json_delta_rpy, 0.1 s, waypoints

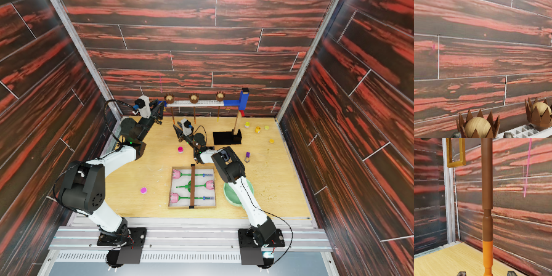R 538 114 167, 65 71 27, 74 -67 -1, 29. L 487 162 369, 84 -43 33, -46 -89 1, 30. Camera -112 -47 859, 63 -2 -78, 0 -100 2

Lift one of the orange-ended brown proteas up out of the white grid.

{"right": {"position": {"x": 8.7, "y": 8.0, "z": 9.7}, "rotation": {"roll": 0.5, "pitch": -0.8, "yaw": -1.2}, "grip": 0.33}, "left": {"position": {"x": 5.7, "y": -1.0, "z": -19.4}, "rotation": {"roll": 2.7, "pitch": 3.7, "yaw": 0.1}}}
